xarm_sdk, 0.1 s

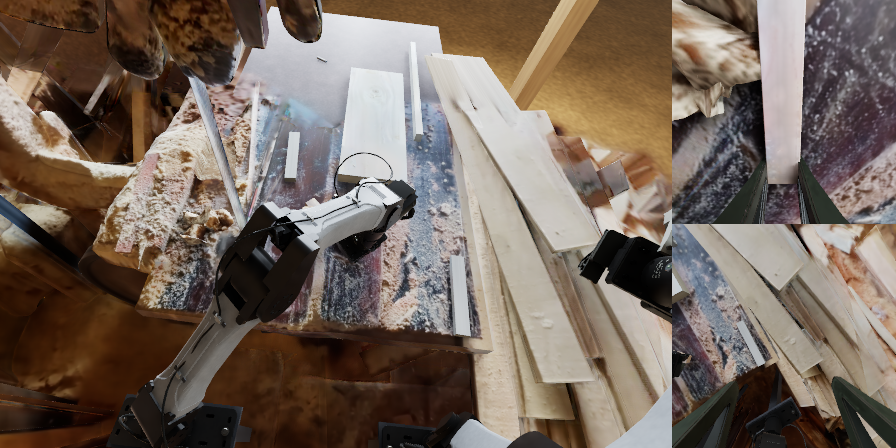R 219 -405 308, 41 -22 -88, -48 -87 -1, 92. L 388 -55 14, 17 13 -98, 67 -74 2, 29. Camera -2 -1 700, 56 -1 -83, 9 -99 7
right.set_servo_cartesian([219.2, -404.6, 308.1, -179.5, -27.8, -29.2])
right.set_gripper_position(850)
left.set_servo_cartesian([387.8, -54.9, 14.3, 179.1, -12.4, 42.5])
left.set_gripper_position(265)

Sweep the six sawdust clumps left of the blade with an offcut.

right.set_servo_cartesian([219.2, -404.5, 308.1, -179.5, -27.8, -29.2])
left.set_servo_cartesian([381.5, -43.4, 14.9, 179.1, -12.7, 46.6])
left.set_gripper_position(0)
